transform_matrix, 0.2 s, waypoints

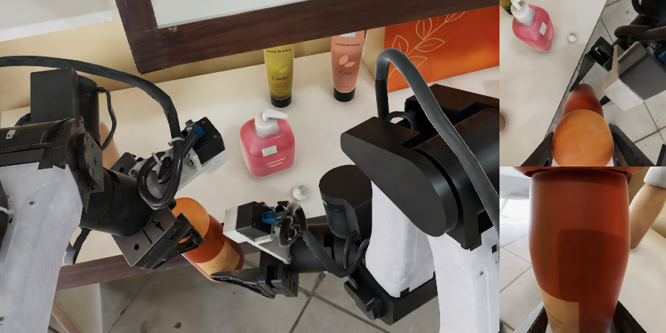R 258 34 47, 35 90 -25, 93 -32 16, 56. L 251 73 151, 18 -47 -86, -94 -35 0, 51. Camera -114 33 759, 56 -7 -82, -22 -97 -7
right matrix: -0.060 0.934 0.351 0.258 0.293 -0.319 0.901 0.034 0.954 0.157 -0.255 0.047; gripper: 0.056
left matrix: 0.305 -0.936 0.179 0.251 -0.807 -0.353 -0.473 0.073 0.506 0.000 -0.863 0.151; gripper: 0.051

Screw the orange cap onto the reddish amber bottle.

right matrix: -0.084 0.936 0.341 0.257 0.289 -0.304 0.908 0.035 0.954 0.175 -0.245 0.048; gripper: 0.017
left matrix: 0.248 -0.956 0.155 0.251 -0.829 -0.292 -0.477 0.073 0.501 -0.010 -0.865 0.149; gripper: 0.011
